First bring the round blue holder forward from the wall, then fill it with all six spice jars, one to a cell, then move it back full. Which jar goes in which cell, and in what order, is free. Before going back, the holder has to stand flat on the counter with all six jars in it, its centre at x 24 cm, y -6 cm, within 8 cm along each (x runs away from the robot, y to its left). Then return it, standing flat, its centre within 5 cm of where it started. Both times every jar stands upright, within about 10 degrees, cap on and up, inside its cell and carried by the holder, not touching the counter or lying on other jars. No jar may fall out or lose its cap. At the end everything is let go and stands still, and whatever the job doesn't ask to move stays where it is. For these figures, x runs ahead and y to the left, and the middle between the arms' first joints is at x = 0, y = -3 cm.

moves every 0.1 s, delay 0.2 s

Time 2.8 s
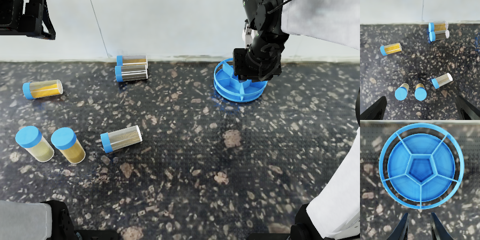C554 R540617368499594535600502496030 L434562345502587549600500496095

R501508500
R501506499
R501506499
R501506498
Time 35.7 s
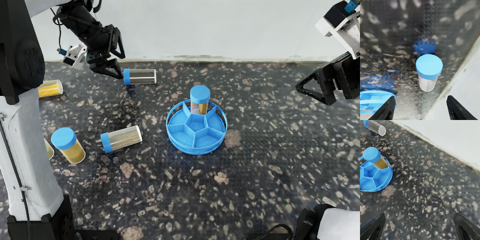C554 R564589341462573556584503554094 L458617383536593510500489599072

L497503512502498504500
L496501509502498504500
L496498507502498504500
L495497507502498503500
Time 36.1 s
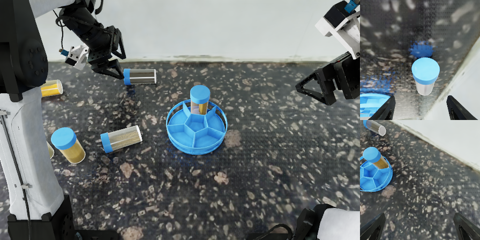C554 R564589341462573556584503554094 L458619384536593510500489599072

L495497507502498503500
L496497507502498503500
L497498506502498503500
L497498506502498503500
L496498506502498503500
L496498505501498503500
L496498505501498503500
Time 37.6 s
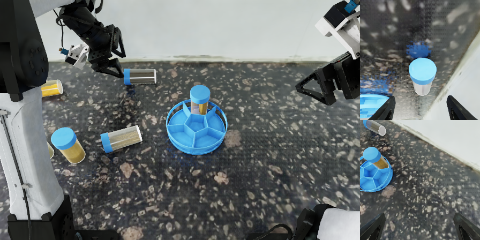C554 R564589341462573556584503554094 L458619385535593512499488599072

L497499503501499503500
L497499503501499503500
L497499503501499503500
L497499503
L497499503
L498499503
L499499502
hold
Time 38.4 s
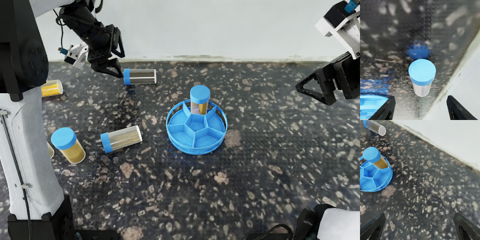C554 R564589341462573556584503554094 L457619386534593512498488599072

hold
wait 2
L503509502
L505518502
L507528502500499500500
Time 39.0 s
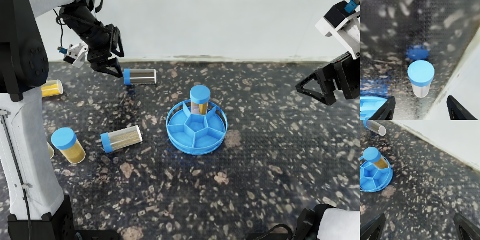C554 R564589341462573556584503554094 L457618386533594513498487599072

L508537500
L507540500
L507537502
L504525501
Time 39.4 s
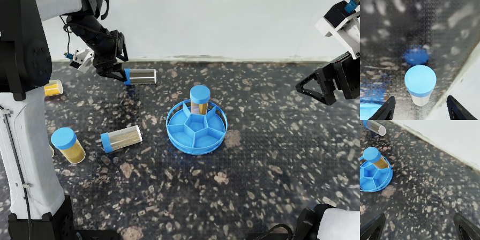C554 R564589341462573556584503554094 L459625387533593514498486599072

L502515501
L500508500
L499506498
L499507495
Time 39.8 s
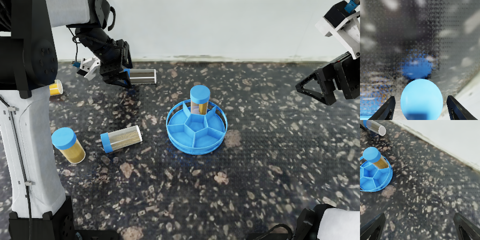C554 R564589341462573556584503554094 L460631388533593514497486599072

L500507495
L500507494497499500460
L499507494497499500460
L499507494497499500460
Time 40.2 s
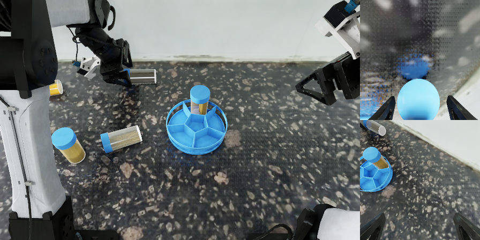C554 R564589341462573556584503554094 L460631389533593515497485599063

L499507494498500500460
L500507494498500500460
L500507494498500500460
L499491495
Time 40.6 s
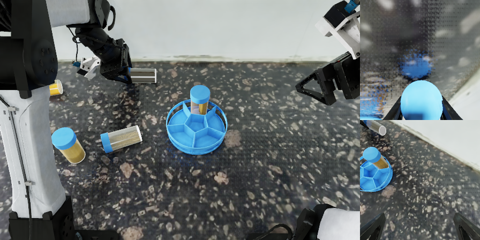C554 R564589341462573556584503554094 L460631389533593515497485599048

L499476496
L500461484498503503490
L501450473500505505490
L505454458501509509490
L509456453502513512490
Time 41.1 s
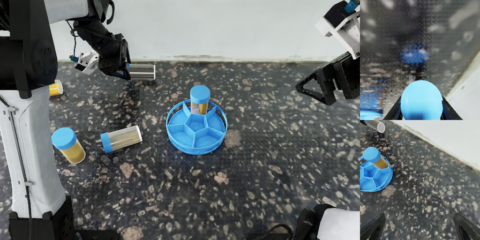C554 R564589341462573556584503554094 L460625388530594514497487599048

L508469458502512512490
L511477462501514514490
L512481464500515517490
L516478465501516519490
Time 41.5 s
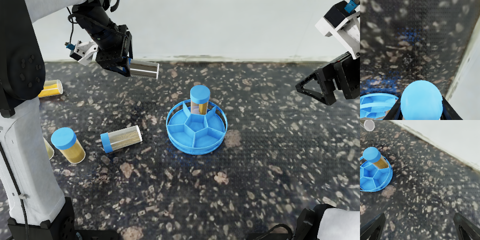C554 R564589341462573556584503554094 L464614378524596515508483598048

L518474466502517520490
L516471469504517520490
L514470472505517520490
L513468475507517520490
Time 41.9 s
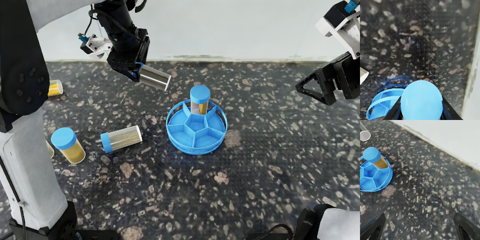C554 R564589341462573556584503554094 L474609368508599512530486594048

L514466477508517520490
L513466477509517519490
L513465478510517519490
L511466478511516519490
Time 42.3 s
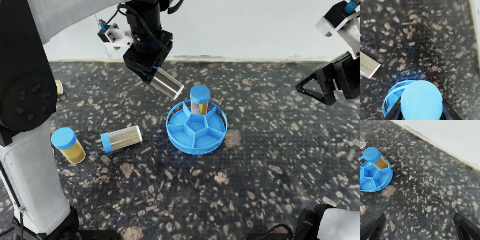C554 R564589341462573556584503554094 L484602361494598518550487586048

L511465479512516519490
L511465479513516518490
L511464480514516518490
L511463481515517517490
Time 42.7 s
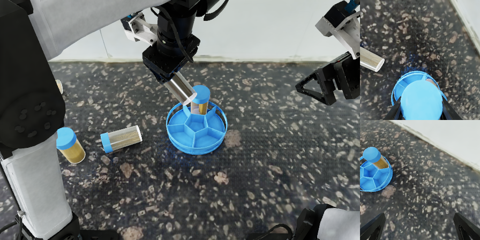C554 R564589341462573556584503554094 L492596355484595528564489576048

L511462482516517517490
L511463484517517516490
L511463485518516516490
L511465487519516515490
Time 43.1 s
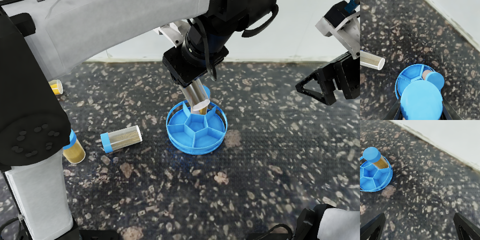C554 R564589341462573556584503554094 L501589348478588543579490561048

L511467489519517514490
L511474493520517514490
L511479497521517513490
L510488503522517512490
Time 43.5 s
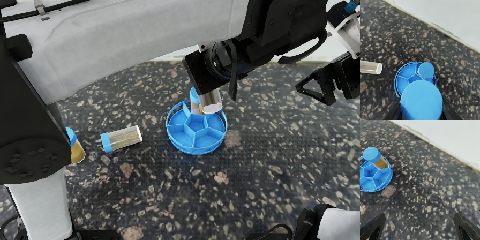C554 R564589341462573556584503554094 L511582341478576561591493541048

L511495507523517511490
L512505516524517509490
L514511522524517507490
L512505521520513504490
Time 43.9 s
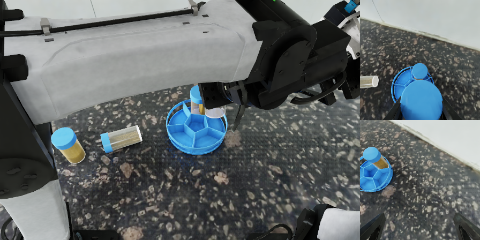C554 R564589341462573556584503554094 L515586340483563576597499523048

L514502521519511501490
L513498520518509499490
L509500517517508500490
L507499515515506500490
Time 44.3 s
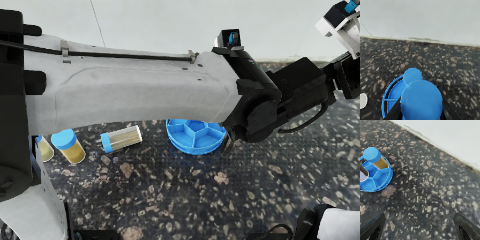C554 R564589341462573556584503554094 L519595343490552585600504509047

L505491513513504498490
L502490511510502497490
L499492509508500498490
L496494508507499499490
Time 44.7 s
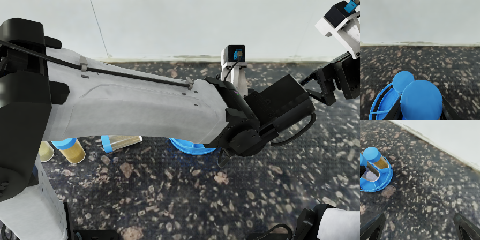C554 R564589341462573556584503554094 L522599345496545589600504502048

L494497507506498499490
L493500507506498500490
L493502507505498501490
L493503507505498501490
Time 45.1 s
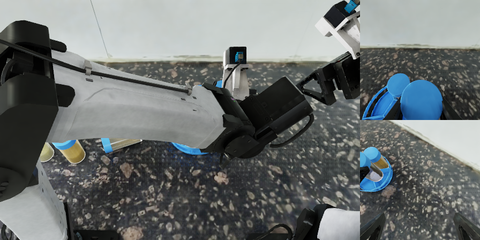C554 R564589341462573556584503554094 L523600346499542591600502500047

L493501506504498501490
L492501506504498502490
L492499505503498502490
L492499505503497502490
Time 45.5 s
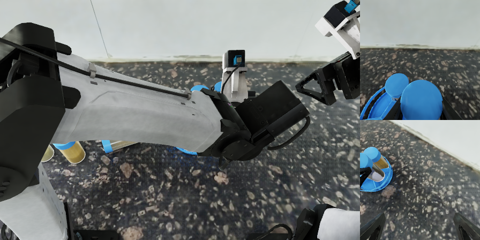C554 R564589341462573556584503554094 L523601346500541591600501500047

L492499505503497502490
L492499505503497502490
L492499505503497502490
L492498505503497502490
L492498505503497502490
L493499504502498502490
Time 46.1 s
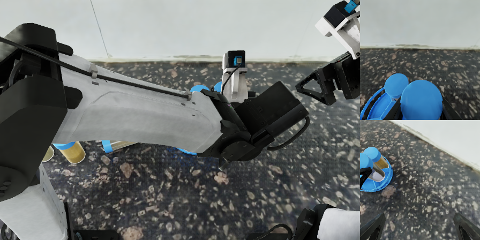C554 R564589341462573556584503554094 L523601346500541591600501500047

L494500503502499502490
L494500503
L494500503
L494499503
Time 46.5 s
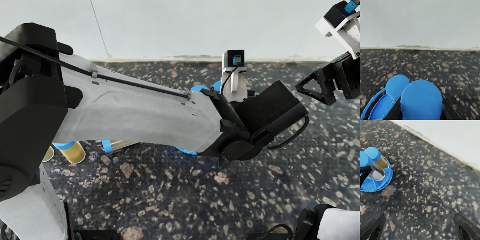C554 R564589341462573556584503554094 L523600347499540592600501501047

L494499503
L494499503
L494499503
L494499503
L494499502
L494499502
L495498502
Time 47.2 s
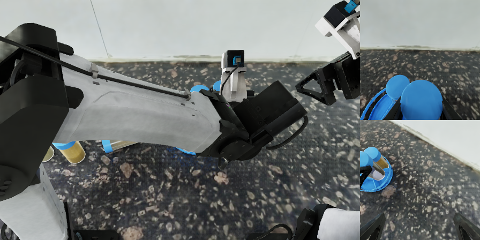C554 R564589341462573556584503554094 L523601347499540592600502501047

L496498502
L496498502
L496498502
L496498502
L496500499
L498502497
